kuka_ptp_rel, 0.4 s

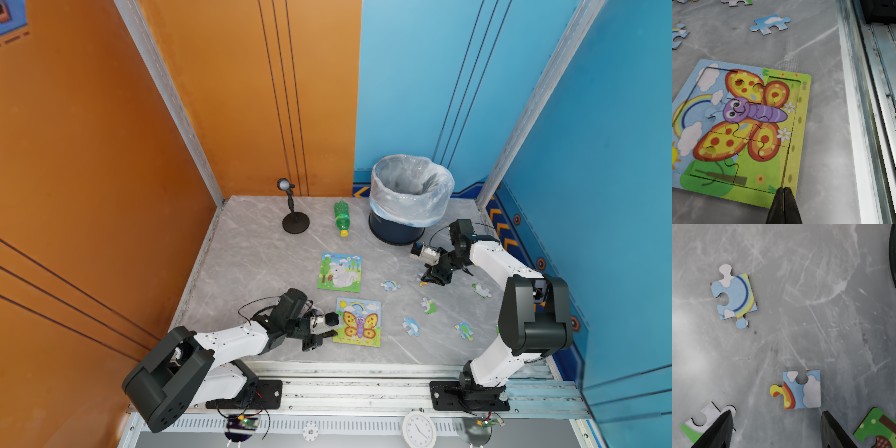R joints -1 97 65 -46 -23 -65, 340 -242 87, 20 38 -90, 92 -40 3, 52. L joints -37 71 16 7 37 34, 150 64 54, 6 -81 -59, -100 -8 0, 0. Camera -122 48 897, 64 1 -77, 1 -100 -1

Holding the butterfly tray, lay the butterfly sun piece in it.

R: PTP_REL {A1 -4.16, A2 4.16, A3 5.71, A4 -2.38, A5 4.61, A6 5.35}
R: GRIP(53.2)
L: PTP_REL {A1 -0.02, A2 0.03, A3 0.02, A4 0.16, A5 0.13, A6 -0.16}
